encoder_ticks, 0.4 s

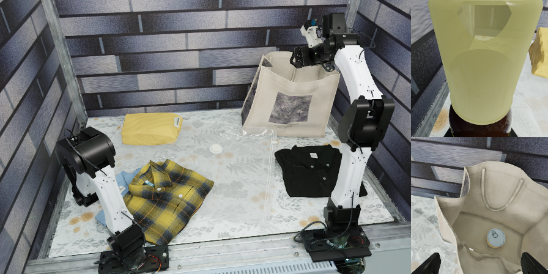R joints -3 102 122 -55 -11 -9, 483 -302 378, 81 15 -57, 18 -98 1, 77. L joints 37 104 25 62 27 7, 368 489 76, 95 15 -27, 17 -99 2, 38. Camera -498 152 874, 76 -9 -64, -11 -99 0
2010,3207,3430,1422,1922,1947,77,2473,3233,2331,2750,2357,2124,38

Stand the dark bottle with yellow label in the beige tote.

2058,3123,3322,1446,1843,1860,76,2461,3009,2366,2489,2443,2173,0
